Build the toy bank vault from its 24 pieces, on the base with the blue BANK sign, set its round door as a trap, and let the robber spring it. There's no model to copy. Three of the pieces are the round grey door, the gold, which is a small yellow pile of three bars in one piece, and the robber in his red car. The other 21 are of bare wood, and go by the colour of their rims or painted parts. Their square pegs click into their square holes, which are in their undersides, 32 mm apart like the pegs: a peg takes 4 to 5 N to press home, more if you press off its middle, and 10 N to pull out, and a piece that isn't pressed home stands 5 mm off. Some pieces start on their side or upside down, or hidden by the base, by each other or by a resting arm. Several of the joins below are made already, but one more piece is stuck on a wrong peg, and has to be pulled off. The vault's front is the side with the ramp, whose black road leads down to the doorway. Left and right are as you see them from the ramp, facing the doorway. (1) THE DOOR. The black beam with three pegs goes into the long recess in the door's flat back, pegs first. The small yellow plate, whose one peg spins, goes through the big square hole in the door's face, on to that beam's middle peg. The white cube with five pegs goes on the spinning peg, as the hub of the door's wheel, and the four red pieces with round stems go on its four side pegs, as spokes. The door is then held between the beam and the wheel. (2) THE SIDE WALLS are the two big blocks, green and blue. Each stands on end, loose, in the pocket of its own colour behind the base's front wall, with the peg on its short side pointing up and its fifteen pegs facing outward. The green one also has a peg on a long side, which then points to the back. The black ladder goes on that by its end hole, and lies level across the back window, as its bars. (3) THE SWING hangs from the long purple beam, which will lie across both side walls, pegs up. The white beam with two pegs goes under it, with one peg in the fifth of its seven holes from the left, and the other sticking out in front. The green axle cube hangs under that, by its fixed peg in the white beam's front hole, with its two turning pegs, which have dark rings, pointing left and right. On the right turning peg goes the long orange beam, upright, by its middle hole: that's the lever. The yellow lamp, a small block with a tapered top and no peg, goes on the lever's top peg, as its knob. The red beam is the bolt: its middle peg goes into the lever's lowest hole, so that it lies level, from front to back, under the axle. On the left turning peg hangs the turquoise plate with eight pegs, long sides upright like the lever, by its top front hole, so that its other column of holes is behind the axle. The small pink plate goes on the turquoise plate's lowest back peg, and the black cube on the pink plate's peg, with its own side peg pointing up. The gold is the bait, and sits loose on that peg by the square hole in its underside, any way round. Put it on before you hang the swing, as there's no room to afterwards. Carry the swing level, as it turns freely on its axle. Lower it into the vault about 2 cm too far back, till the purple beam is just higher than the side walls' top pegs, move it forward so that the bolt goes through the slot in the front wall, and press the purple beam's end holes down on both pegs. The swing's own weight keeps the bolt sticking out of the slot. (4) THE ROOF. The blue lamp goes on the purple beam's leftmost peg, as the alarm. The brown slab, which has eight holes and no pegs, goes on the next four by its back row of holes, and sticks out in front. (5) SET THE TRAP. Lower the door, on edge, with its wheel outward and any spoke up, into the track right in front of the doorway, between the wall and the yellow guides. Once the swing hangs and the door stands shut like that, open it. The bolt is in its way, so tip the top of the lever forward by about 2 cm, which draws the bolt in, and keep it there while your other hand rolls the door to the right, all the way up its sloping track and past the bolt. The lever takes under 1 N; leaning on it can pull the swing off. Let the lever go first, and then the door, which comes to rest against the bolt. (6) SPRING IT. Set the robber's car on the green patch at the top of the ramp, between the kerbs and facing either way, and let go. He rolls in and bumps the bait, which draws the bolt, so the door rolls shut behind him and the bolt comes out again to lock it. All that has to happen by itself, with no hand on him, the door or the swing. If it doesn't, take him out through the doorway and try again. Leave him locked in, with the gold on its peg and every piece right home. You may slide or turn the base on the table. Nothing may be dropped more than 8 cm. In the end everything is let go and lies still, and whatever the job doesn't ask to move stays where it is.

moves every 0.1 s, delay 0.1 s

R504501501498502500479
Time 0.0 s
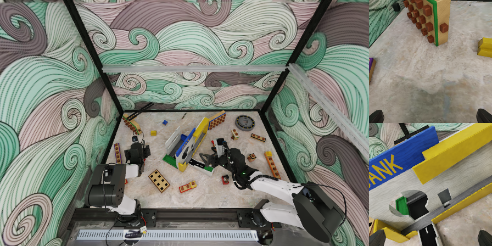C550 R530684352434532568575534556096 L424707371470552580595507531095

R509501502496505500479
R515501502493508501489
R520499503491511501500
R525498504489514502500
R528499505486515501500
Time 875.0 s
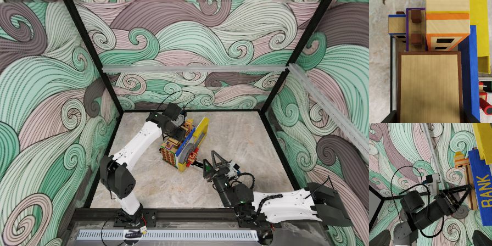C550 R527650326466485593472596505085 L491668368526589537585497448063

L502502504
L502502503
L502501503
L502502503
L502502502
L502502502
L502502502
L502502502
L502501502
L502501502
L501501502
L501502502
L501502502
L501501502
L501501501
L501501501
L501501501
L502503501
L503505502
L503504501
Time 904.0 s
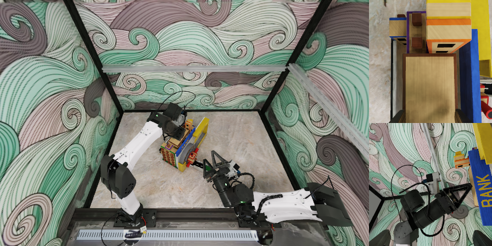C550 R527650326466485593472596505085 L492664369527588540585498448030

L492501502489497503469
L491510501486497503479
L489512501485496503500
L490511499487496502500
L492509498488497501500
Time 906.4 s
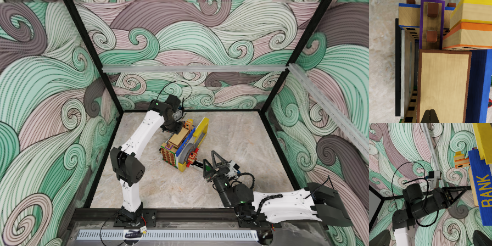C550 R527650326466485593472596505085 L488666370521595524588492453000

hold
L500504500
L500507501
L500508501
L501505502
L501502503
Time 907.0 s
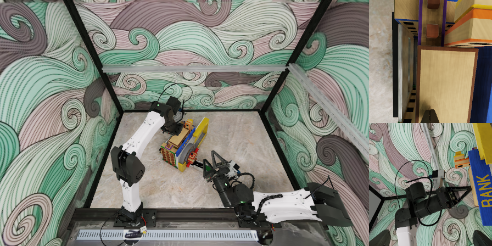C550 R527650326466485593472596505085 L488669370520596521588492454000

L501503503
L498510499498500501500
L496517494494500503500
L493525490490500506500
L490532486487500508500
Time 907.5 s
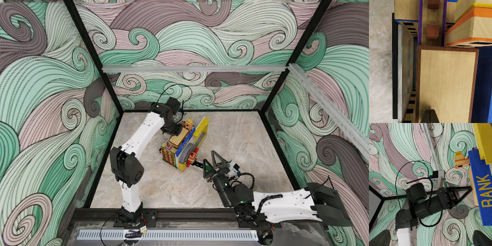C550 R527650326466485593472596505085 L488669370521595523588491454000

L488538482484500510500
L485545477481500512500
L484551474478500514500
L482558469474500516500
L482557470474500516500
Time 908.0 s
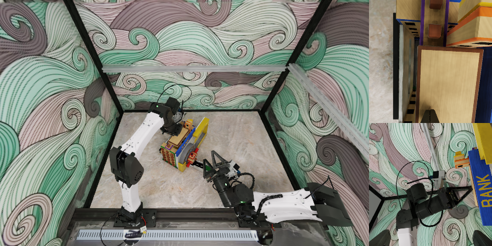C550 R527650326466485593472596505085 L487670370521595523588491454000

L483555470475500515500
L488541479482500511500
L494526488489500507500
L499512496496500503500
L504500504502500499500
L504501503
L503503502
L503503502
L503503502
L503503502
L502503502
L502503502
L502503502
L502503502
L502503502
L501503502
L501503502
L501503503
L498511497496500503500
L494520492492500505500
L491528487488500508500
L488536481484500510500
L485544476480501513500
L482552471476500515500
L479560467472500517500
L476567462468500519500
L476565462469500519500
L477563462470501519500
L477559462471501518500
L476558462471501518500
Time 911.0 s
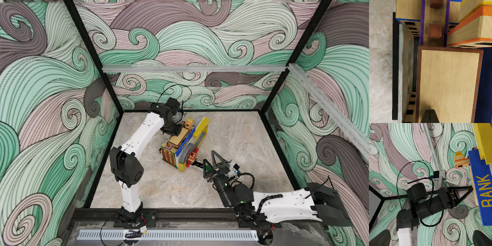C550 R527650326466485593472596505086 L487670370521595523589491455000

L476557462471501518500
L476557462471501518500
L476557462471501518500
L476557462471501518500
L480548467476501516500
L484540473480501513500
L487533478484501511500
L490527484487501509500
L493520489491501506500
L495513494494500504500
L499505499498500502500
L502497503502501499500
L502497503
L501498503
L502498502
L502498502
L502498502
L501498503
L501498503
L502498503
L502498502
L502498502
L501498503
L501498503
L501498503
L501491501
L499485500
L497475499
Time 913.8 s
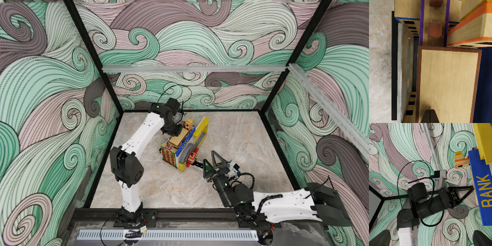C550 R527650326466485593472596505086 L488670370521595522589491455000

L495469497500500500500
L488481508501500500540
L481497520501500499540
L479509523501500499540
L480515528503501498536
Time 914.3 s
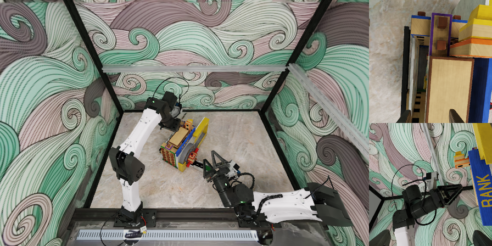C550 R527650326466485593472596505086 L485664375523594527589491456042

L484516531506503497529
L486516531507504497511
L484517534508504497500
L484519535509504497500
L484519532509504497500
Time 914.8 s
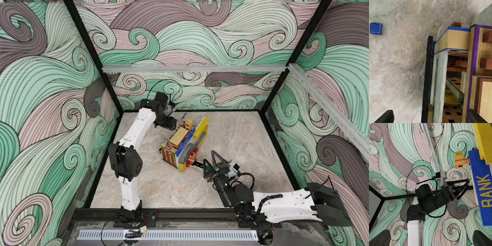C550 R527650326466485593472596505086 L476671386525592531590490457074

L484519533510504497500
L484519534511504497500
L483520536512505497500
L488514528509504498500
L489514529510504497500
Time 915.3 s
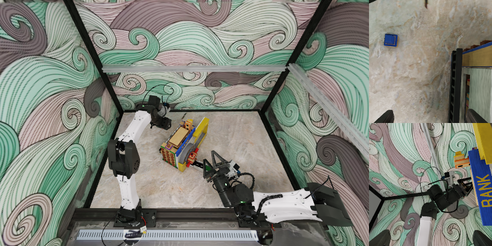C550 R527650326466485593472596505086 L467682398528588539589492455074

L489515530511505497500
L485521532511505497500
L483526535511504497500
L485527536512505496500
L490520531512505496500
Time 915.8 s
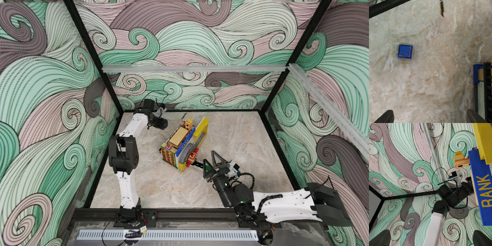C550 R527650326466485593472596505086 L461691407531583546588493454074

L492519531513505496500
L492518532513505496500
L495512526511505497500
L494514523510505498500
L495513520509504498500
